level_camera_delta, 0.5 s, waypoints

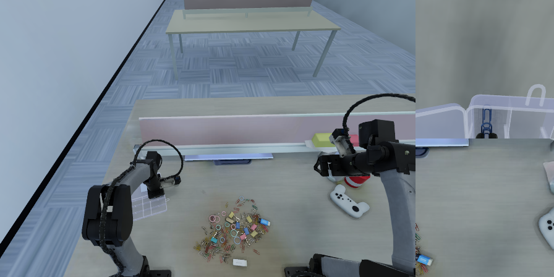R 409 531 350, -1 88 48, 100 0 2, 93. L -244 802 394, -1 100 6, 32 6 -95, 5. Camera 839, -1 73 68, 100 2 0

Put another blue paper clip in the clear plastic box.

R500500500 L500509500498503499495
